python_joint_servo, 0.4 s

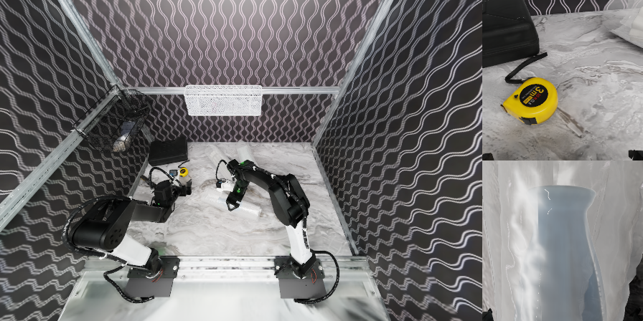R joints 36 121 91 -62 -23 -34, 277 -21 45, -26 30 -92, 89 -29 -35, 91. L joints -7 95 22 51 -3 0, 391 266 66, 92 -6 -40, -7 -100 -2, 94. Camera -55 -60 800, 63 0 -78, 0 -100 0
right.servo_j([0.628, 2.107, 1.594, -1.090, -0.405, -0.597])
right.gripper.move(0.091)
left.servo_j([-0.125, 1.657, 0.378, 0.883, -0.052, 0.007])
left.gripper.move(0.094)

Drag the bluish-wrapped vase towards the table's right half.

right.servo_j([0.639, 2.114, 1.579, -1.075, -0.404, -0.593])
right.gripper.move(0.077)
